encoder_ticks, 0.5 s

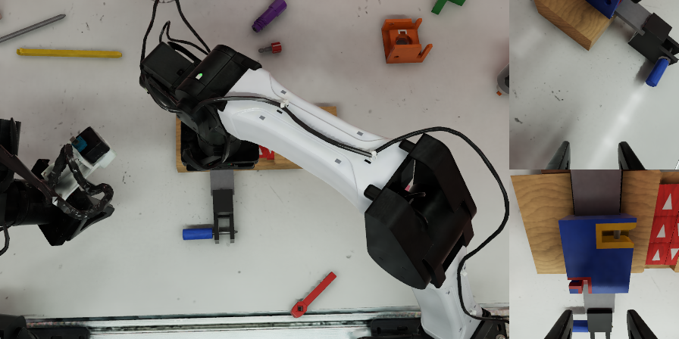R joints 50 122 105 -73 -1 49, 261 12 87, -1 0 -100, 2 -100 0, 46. L joints -8 63 34 -42 31 37, 203 186 86, 21 -56 -80, -78 -59 21, 37. Camera 0 0 854, 31 -5 -95, -3 -100 4
2622,3440,3240,1214,2036,2607,46,1960,2770,2438,1574,2406,2469,37

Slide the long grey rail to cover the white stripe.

2622,3440,3240,1215,2038,2607,46,1854,2893,2261,1971,2641,2663,36
